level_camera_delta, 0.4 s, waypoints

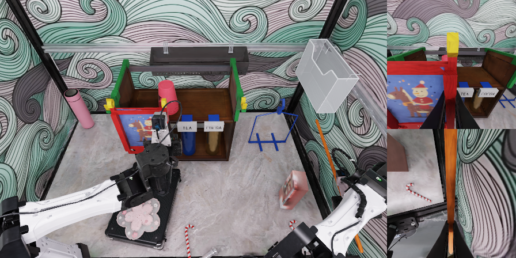R 463 685 242, 33 94 4, 94 -33 -9, 9. L -88 507 448, 1 1 100, 100 -1 -1, 17. Camera 880, -1 76 65, 100 1 0

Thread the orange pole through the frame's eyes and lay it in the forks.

R503493496497492487491 L500500500500500500483
